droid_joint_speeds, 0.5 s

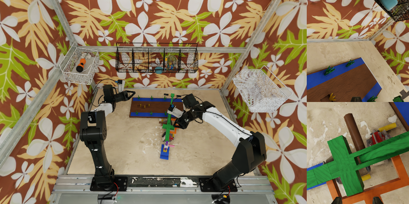R joints 27 93 79 -55 -21 -27, 301 -81 155, 12 46 -88, 86 -50 -14, 32. L joints 5 116 78 21 59 -26, 529 200 188, 55 -82 -17, -55 -51 67, 0. Camera -109 64 874, 63 0 -78, 0 -100 1

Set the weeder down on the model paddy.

[-0.18, -0.08, -0.21, 0.13, -0.36, -0.62, 0.65, 0.18, -0.19, -0.05, -0.45, -0.09, -0.28, 1.00]
